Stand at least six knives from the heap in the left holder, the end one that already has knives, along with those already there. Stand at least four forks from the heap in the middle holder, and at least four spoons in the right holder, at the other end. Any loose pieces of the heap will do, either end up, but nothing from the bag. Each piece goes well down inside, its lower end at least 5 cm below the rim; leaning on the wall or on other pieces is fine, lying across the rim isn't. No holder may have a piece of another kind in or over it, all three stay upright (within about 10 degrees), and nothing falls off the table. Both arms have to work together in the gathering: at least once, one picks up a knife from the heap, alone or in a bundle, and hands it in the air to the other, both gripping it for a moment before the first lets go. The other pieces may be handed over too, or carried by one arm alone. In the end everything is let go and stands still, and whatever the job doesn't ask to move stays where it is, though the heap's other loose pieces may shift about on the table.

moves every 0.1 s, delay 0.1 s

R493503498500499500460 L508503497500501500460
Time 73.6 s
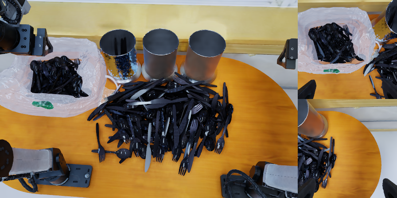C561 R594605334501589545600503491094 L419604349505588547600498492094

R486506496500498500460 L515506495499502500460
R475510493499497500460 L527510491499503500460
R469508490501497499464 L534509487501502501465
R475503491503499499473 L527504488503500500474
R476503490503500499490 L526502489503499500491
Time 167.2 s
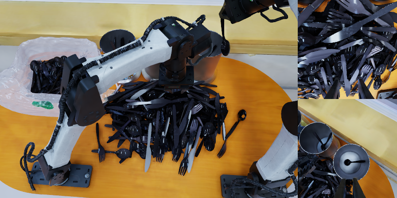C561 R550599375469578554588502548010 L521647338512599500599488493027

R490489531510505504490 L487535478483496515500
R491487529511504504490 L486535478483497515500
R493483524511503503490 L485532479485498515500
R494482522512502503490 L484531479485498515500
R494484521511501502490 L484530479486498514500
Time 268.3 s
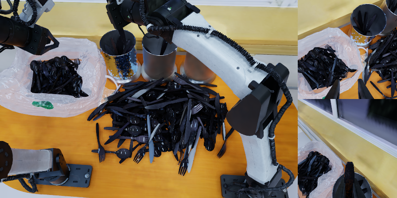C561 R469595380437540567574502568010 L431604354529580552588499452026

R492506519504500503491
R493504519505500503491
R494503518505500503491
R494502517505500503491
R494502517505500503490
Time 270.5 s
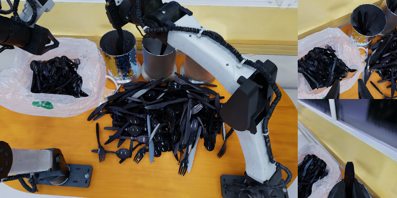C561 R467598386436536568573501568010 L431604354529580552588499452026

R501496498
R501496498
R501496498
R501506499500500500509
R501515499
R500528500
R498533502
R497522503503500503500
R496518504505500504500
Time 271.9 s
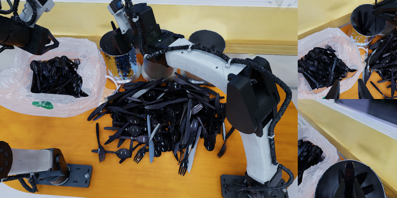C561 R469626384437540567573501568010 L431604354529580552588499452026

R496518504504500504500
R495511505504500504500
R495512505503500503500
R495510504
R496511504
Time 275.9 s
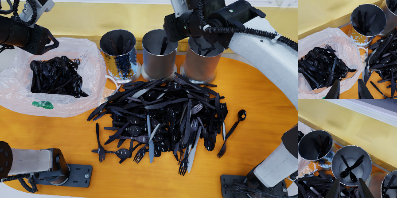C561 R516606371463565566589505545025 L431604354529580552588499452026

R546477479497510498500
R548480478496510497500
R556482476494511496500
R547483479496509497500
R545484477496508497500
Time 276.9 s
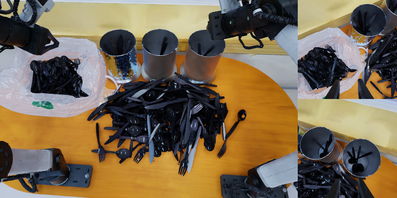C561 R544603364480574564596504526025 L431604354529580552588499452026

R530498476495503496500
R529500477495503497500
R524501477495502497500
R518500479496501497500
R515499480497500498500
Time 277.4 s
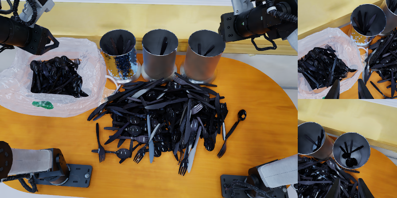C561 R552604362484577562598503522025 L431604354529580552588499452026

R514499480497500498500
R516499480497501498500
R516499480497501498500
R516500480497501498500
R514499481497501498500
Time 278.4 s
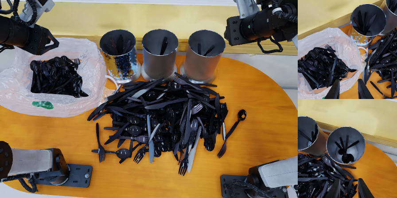C561 R556605360486579560598502520025 L431604354529580552588499452026

R507496485
R505499490
R502502495
R500504499
R499503501
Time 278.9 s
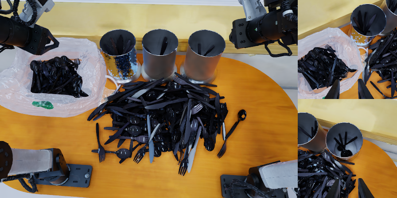C561 R558604356487579559598501520025 L431604354529580552588499452026

R499502502
R499501502
R499501502
R499501502
R499501502
R499501502
R499501502
R499501502
R499501502
R499500502
R499500502
R499500502
R499500502
R500500502
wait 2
R500499501
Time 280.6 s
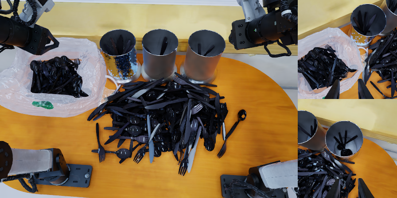C561 R558604356487580559598501520025 L431604354529580552588499452026

R500498501
hold
hold
hold
hold
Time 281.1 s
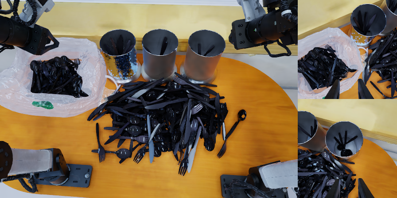C561 R558604356487580559598501520025 L431604354529580552588499452026

hold
hold
hold
hold
hold
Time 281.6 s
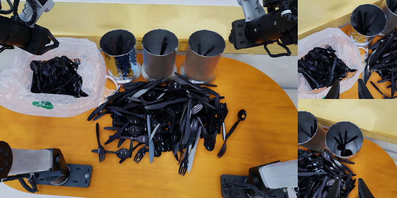C561 R558604356487580559598501520025 L431604354529580552588499452026

done
